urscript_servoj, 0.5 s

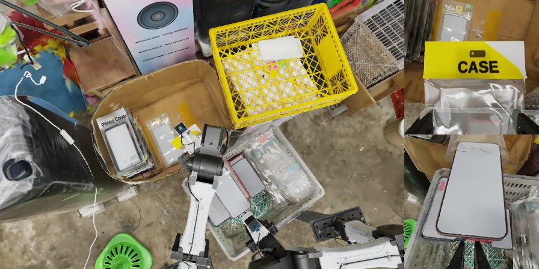R joints 84 93 84 -50 46 49, 159 58 924, 75 28 -60, 37 -93 2, 12. L joints -27 121 138 -92 -13 -48, 404 146 932, 33 9 -94, 36 -93 3, 83. Camera 279 167 1857, 18 -5 -98, -28 -96 0
servoj([1.4699, 1.6183, 1.4622, -0.8751, 0.7953, 0.8475]) # right
rq_move(222) # right
servoj([-0.4772, 2.1075, 2.4104, -1.6106, -0.2353, -0.8308]) # left
rq_move(32) # left

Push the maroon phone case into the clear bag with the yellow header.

servoj([1.3462, 1.6708, 1.5120, -0.7785, 0.7223, 0.7132]) # right
rq_move(224) # right
servoj([-0.4771, 2.1079, 2.4104, -1.6080, -0.2425, -0.8309]) # left
rq_move(60) # left
